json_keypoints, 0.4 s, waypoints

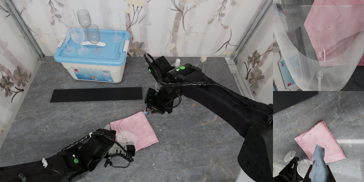R 319 -46 128, 5 35 -93, -21 -91 -36, 21. L 247 102 60, 73 -26 -63, -62 15 -77, 6. Camera -6 -2 712, 58 2 -81, 2 -100 -1
{"right": {"points": [313.1, -88.7, 240.2, 323.3, -27.7, 135.4, 314.8, -64.8, 120.9]}, "left": {"points": [159.2, 132.8, 135.9, 238.8, 103.8, 49.9, 255.0, 99.9, 70.3]}}

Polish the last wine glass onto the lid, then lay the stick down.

{"right": {"points": [327.8, -81.3, 177.2, 312.3, -41.8, 64.5, 307.6, -60.8, 60.3]}, "left": {"points": [145.0, 116.2, 112.7, 239.0, 108.5, 37.8, 249.7, 105.2, 54.4]}}
